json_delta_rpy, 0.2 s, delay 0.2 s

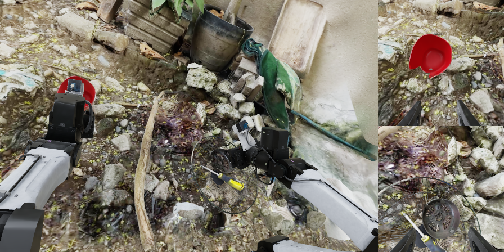R 344 -299 166, 72 -3 -70, 21 -94 25, 69. L 479 205 186, 87 -12 -48, -14 -99 0, 46. Camera 2 198 725, 56 -44 -70, -27 -90 34

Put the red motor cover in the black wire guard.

{"right": {"position": {"x": -4.5, "y": -26.7, "z": 11.0}, "rotation": {"roll": 1.7, "pitch": 1.8, "yaw": -0.9}, "grip": 0.74}, "left": {"position": {"x": 15.4, "y": 14.1, "z": 2.1}, "rotation": {"roll": -0.4, "pitch": -1.1, "yaw": 0.3}}}
